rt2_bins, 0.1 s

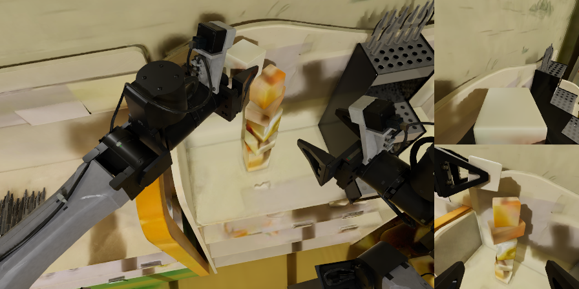R 225 -192 352, 86 48 -17, 49 -87 2, 91. L 340 -68 411, 67 -74 -10, -74 -67 2, 49. Camera -7 1 777, 48 -2 -88, -14 -99 -5

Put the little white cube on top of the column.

0 128 128 128 128 128 128 0 129 122 124 124 125 124 186
